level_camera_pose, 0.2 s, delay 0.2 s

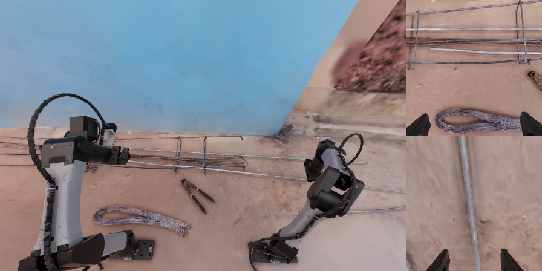R 592 762 376, 20 98 1, -22 5 -97, 56. L -333 528 336, 0 88 48, 100 2 -4, 93. Camera 828, 2 76 65, 100 -2 0
R648690344520598501478505403056 L417632334500588548600502496093

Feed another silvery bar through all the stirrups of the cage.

R674695341517599501486503401056
